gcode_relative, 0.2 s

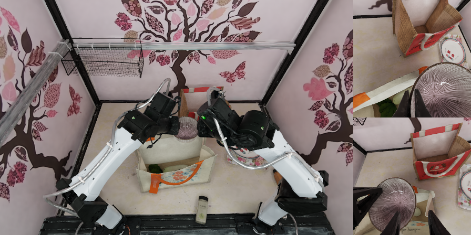R 264 -50 397, 73 18 -66, 7 -98 -20, 39. L 308 66 331, 58 -35 -74, -28 -94 22, 7. Camera -124 68 896, 64 -3 -77, -2 -100 2

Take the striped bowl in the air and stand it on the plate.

T1 G91 G1 X0.0 Y0.0 Z0.0 A0.1 B-0.1 C-0.1 S38.6
T2 G91 G1 X0.5 Y0.1 Z-0.9 A-0.1 B0.2 C-0.1 S0.0
